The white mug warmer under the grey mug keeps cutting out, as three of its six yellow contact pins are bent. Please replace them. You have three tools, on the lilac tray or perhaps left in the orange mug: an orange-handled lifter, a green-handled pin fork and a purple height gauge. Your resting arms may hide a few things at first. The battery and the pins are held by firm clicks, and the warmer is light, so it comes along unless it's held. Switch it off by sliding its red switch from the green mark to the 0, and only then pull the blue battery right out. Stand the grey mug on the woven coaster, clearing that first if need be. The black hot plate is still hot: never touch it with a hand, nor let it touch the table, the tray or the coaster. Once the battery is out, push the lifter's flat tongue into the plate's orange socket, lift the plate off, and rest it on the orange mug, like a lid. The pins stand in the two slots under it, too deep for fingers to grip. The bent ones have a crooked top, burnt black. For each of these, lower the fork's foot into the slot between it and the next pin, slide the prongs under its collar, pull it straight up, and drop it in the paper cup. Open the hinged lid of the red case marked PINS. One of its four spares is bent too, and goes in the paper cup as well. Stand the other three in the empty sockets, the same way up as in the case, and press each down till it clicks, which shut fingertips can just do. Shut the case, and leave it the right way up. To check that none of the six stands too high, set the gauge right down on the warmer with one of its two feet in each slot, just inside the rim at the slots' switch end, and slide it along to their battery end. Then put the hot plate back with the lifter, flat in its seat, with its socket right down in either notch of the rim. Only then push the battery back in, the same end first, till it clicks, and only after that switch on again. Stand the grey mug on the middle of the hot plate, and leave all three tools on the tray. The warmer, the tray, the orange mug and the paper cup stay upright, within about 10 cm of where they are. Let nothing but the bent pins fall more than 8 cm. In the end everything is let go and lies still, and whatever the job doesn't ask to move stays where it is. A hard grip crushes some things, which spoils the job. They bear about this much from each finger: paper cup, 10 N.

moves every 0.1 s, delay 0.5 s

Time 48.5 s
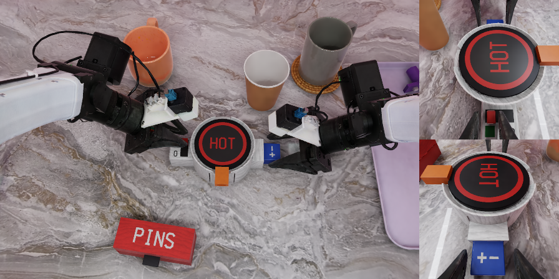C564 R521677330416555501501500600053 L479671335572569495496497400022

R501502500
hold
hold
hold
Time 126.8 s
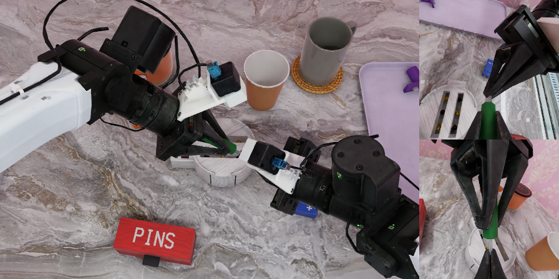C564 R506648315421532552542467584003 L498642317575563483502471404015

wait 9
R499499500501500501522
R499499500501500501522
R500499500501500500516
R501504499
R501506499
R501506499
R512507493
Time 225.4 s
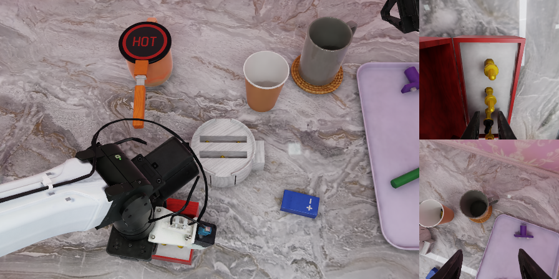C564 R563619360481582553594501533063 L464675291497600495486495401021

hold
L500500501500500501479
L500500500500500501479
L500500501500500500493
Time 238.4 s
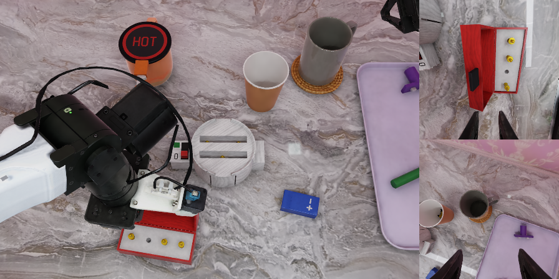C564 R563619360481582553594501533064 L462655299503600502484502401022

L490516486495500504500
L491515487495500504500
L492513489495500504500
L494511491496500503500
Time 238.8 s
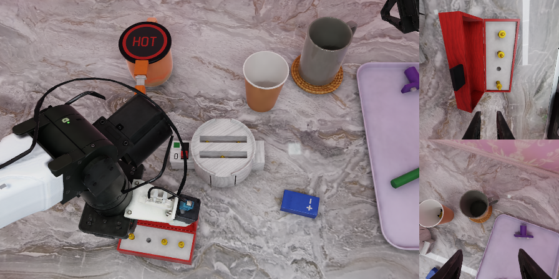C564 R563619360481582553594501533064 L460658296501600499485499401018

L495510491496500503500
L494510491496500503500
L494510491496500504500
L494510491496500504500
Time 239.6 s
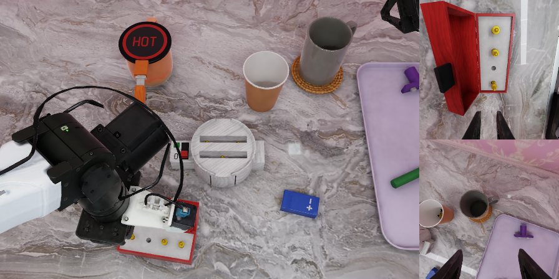C564 R563619360481582553594501533064 L458660294500600498485498401018

L499503499
L499502499
hold
hold
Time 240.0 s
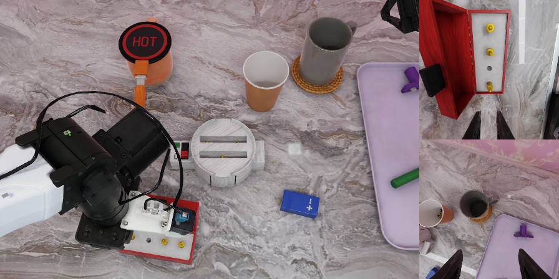C564 R563619360481582553594501533064 L458661293499600496485496401018

hold
L500508499501500500500
L500515499502500500500
L500518500503500499500
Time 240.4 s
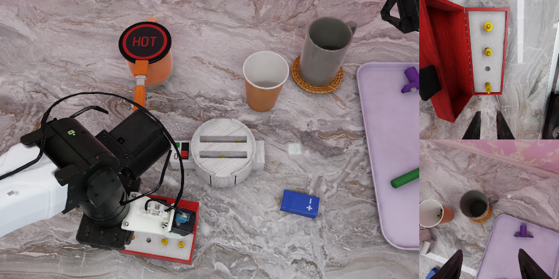C564 R563619360481582553594501533064 L458662293498600495485494401018

L503515504504500498500
L505511507505500498500
L506509508505501498500
L504509507504501499500
L503509506504501499500
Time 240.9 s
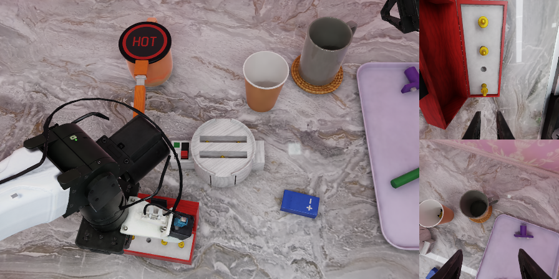C564 R563619360481582553594501533064 L456665291497600493486493401018

L503509506504500499500
L503508506503500499500
L503505506503500499500
L502502506503501500500
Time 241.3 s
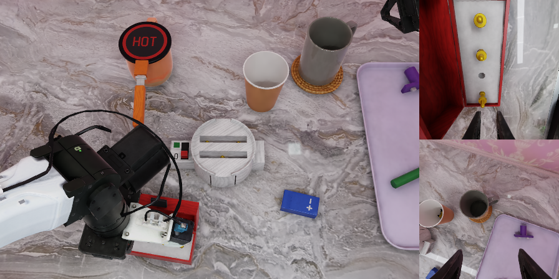C564 R563619360481582553594501533064 L456669291498600495486494401018

L502500506503501500500
L501499505
L501499505
L501499505
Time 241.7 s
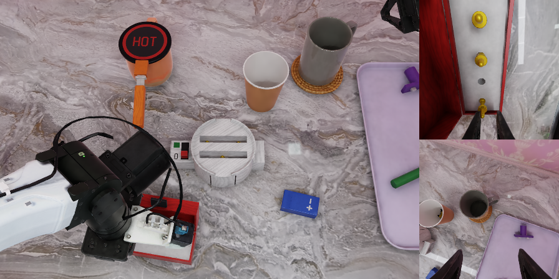C564 R563619360481582553594501533064 L457672291498600495486495401018

L501499505
L501499504
L501499503
L501499502
hold
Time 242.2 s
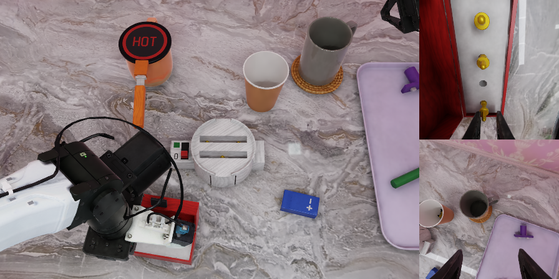C564 R563619360481582553594501533064 L457673291498600496486495401018

hold
hold
L502499501
L504498501
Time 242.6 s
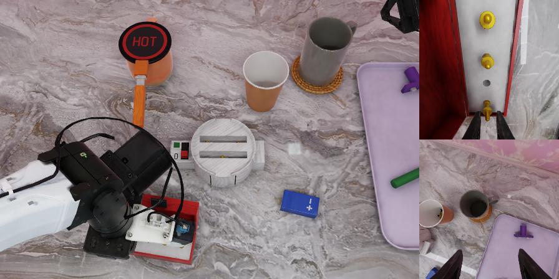C564 R563619360481582553594501533064 L457673292498600497486497401018

L504498501
L503498501
L501498500
hold
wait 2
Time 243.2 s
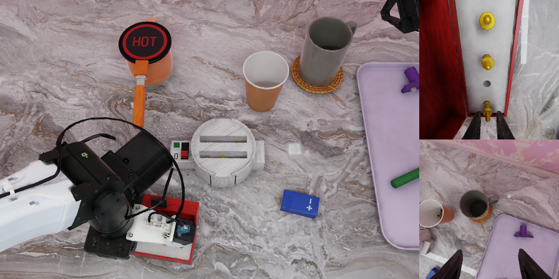C564 R563619360481582553594501533064 L457673292498600497485497401018

hold
L500499500500499499482
L500499500500499500482
hold
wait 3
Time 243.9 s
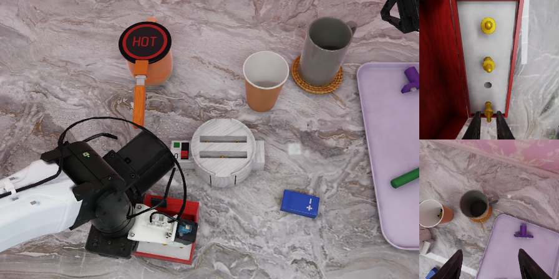C564 R563619360481582553594501533064 L458672292498600498485497401011

hold
hold
L500491500
L500482500
L500468500
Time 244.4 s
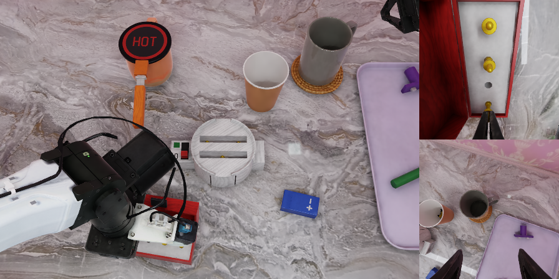C564 R563619360481582553594501533064 L458672292498600498485497401003

L499459499
L499452498
L496450496
L505455502497499502498
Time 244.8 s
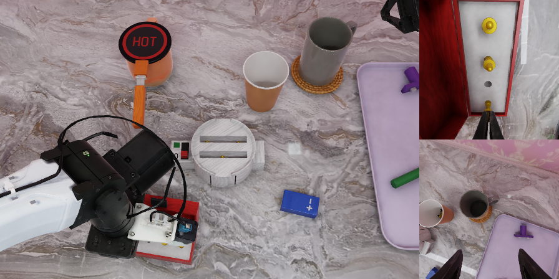C564 R563619360481582553594501533064 L458671292498600497485497401003

L516460510497498502498
L525479517496497503498
L528497519495496503498
L527508519495496503498
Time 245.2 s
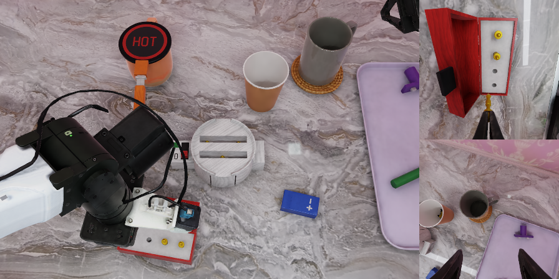C564 R563619360481582553594501533064 L460658295501600500485500401003

L529511520497495502498
L532511522498496500498
L534513523499496500498
L534515525499496500498
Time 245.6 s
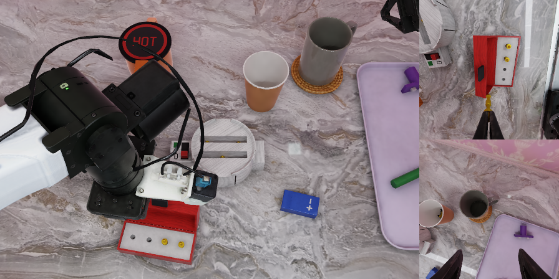C564 R563619360481582553594501533064 L467644300502600501487502401003

L536516526499496499498
L535516526499496499498
L534516525499496499498
L531516522499496499498
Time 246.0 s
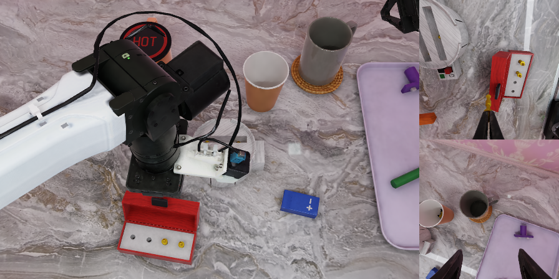C564 R563619360481582553594501533064 L477647308499600499491499400003

L526515517498496500498
L521513513498497501498
L514511508498498501498
L511511505497498501498
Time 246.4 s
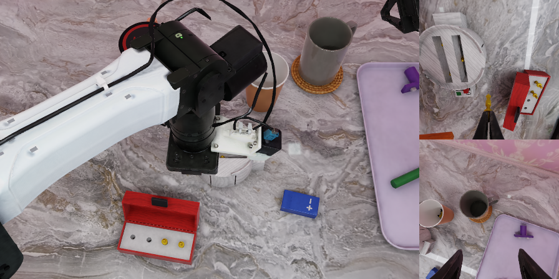C564 R563619360481582553594501533064 L488650316500600499495499400003

L508511504497499501498
L509511505497499501498
L508512504
L508512503497499501498
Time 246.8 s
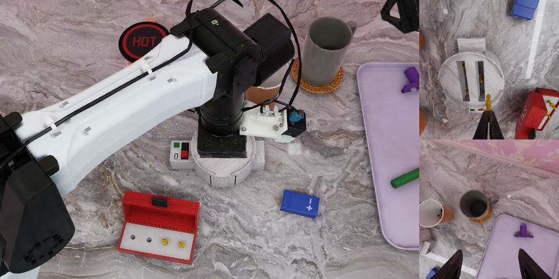C564 R563619360481582553594501533064 L497653323501600500498500400003

L508512503
L508511503
L507511501
L504511499
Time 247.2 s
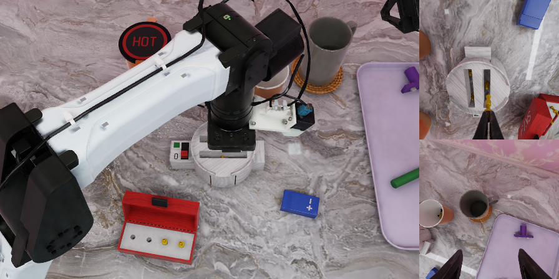C564 R563619360481582553594501533064 L500654326501600500500500400003

L502510498
L501509498
L502509498
L502508499
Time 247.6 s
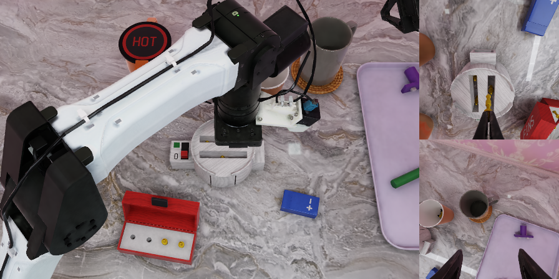C564 R563619360481582553594501533064 L502654328501600500500500400003

L501506499
L501502500
hold
hold
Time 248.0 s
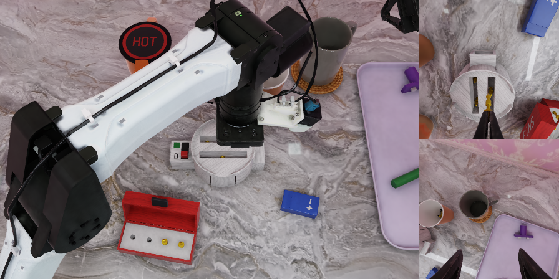C564 R563619360481582553594501533064 L502655327501600499500499400003

L501503500500500501498
L502506499500501502498
L502511499
L500514499
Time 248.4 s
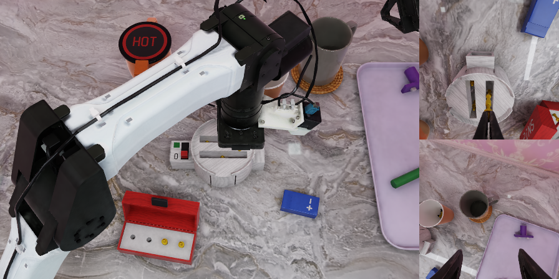C564 R563619360481582553594501533064 L503657327500600498500498400003

L498511501
L497513501
L498513501
L497514501
L497513502
L498512502
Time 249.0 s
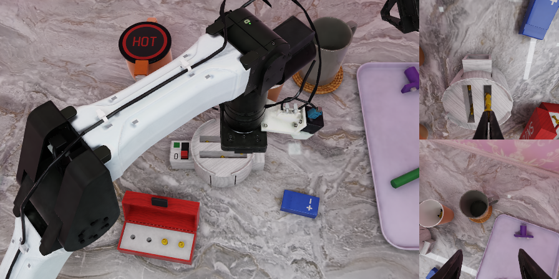C564 R563619360481582553594501533064 L504659326499600497499497400003

L498512502
L498510501
L498506501
L498504502
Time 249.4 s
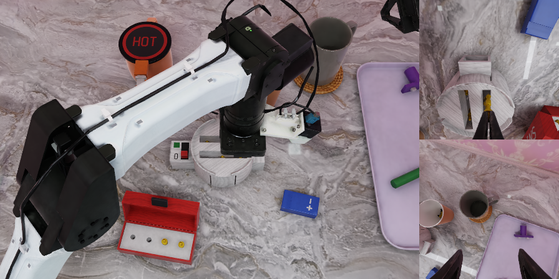C564 R563619360481582553594501533064 L503662326499600496499496400003

L497503501
L497503501
L497503500
L497502501
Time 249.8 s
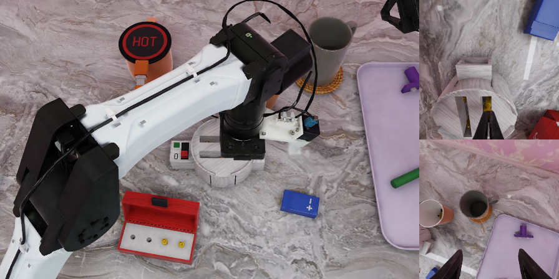C564 R563619360481582553594501533064 L503665326499600496499496400003

L497501501
L498499501
L498499501
L499498501
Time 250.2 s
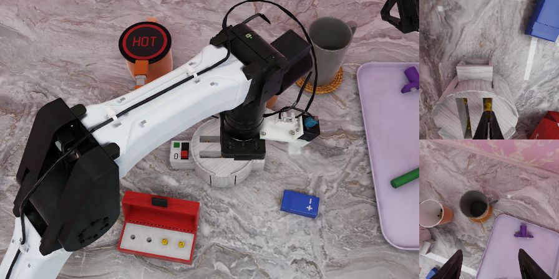C564 R563619360481582553594501533064 L504665326499600496499496400003

L500497501
L500497500
L500497500
L500497500
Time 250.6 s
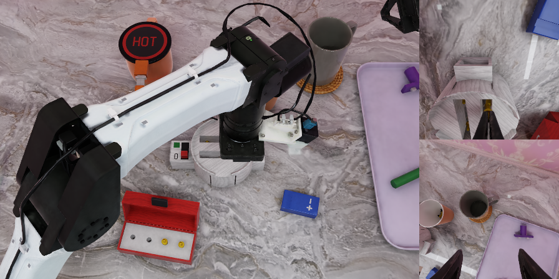C564 R563619360481582553594501533064 L503666326498600496499496400003

L500497500
L501497500
L501498500
L501498500
L501498501
L500498501
L500498501
L501498500
L501498500
L500498500
L500498500
L503498501
L505498501
L508498502
L510499502
L507504500
L502511498497500503498
L500514498496500504498
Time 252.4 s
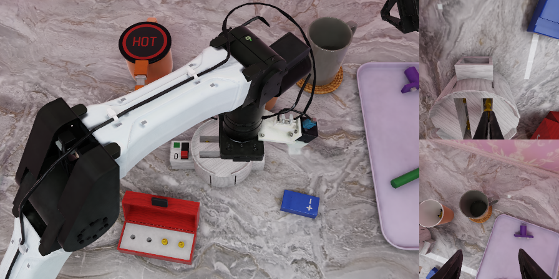C564 R563619360481582553594501533064 L503666326498600497500497400003

L500516498496500504498
L500517498496500504498
L499518497496500504498
L500515498497500503498
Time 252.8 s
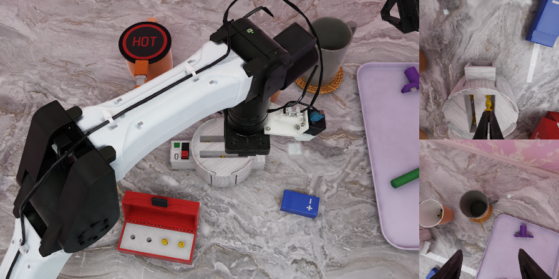C564 R563619360481582553594501533064 L506662327501600500499500400003

L501509498
hold
L501498500
L501497500
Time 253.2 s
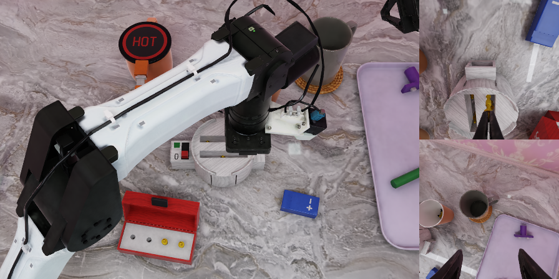C564 R563619360481582553594501533064 L506662328500600499500499400003

L501498501
L500498501
hold
hold
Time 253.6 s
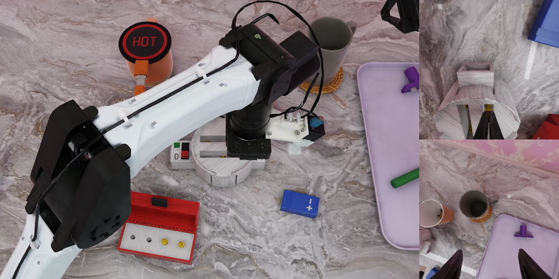C564 R563619360481582553594501533064 L505666327497600497500497400003

hold
L503499499
L506499498
L505499499
L505502499
L503505498
L504505499
L504505499
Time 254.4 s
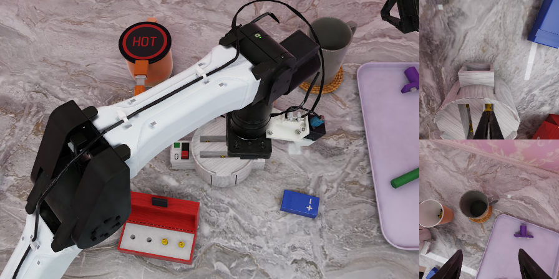C564 R563619360481582553594501533064 L506665327498600497500497400003

L504505499
L503505499
L503503499
L502501500
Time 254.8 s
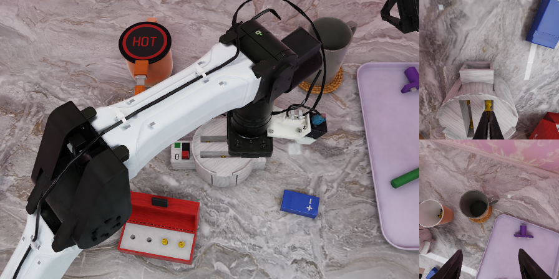C564 R563619360481582553594501533064 L506664327498600497500497400003

L502501501
L502501501
hold
hold
